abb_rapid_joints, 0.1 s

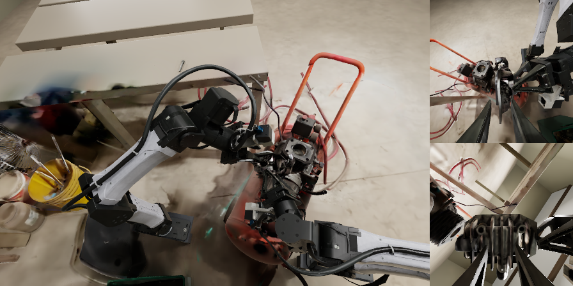R joints 89 57 43 -9 63 -105, 157 -48 746, 90 40 -17, -11 58 81, 40. L joints -47 83 102 -67 27 33, 188 3 809, 9 -74 -67, -100 -4 -9, 30. Camera -86 8 1343, 47 18 -87, 20 -98 -9
T_ROB_R: MoveAbsJ [88.7,56.6,43.3,-8.9,63.2,-105.2], vmax, fine, tool0;
T_ROB_R: g_MoveTo 40.5;
T_ROB_L: MoveAbsJ [-46.7,83.4,102.0,-67.2,27.1,33.5], vmax, fine, tool0;
T_ROB_L: g_MoveTo 29.8;

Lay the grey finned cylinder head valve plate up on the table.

T_ROB_R: g_MoveTo 0.0;
T_ROB_L: MoveAbsJ [-47.2,83.6,100.8,-65.5,25.6,32.0], vmax, fine, tool0;
T_ROB_L: g_MoveTo 28.8;
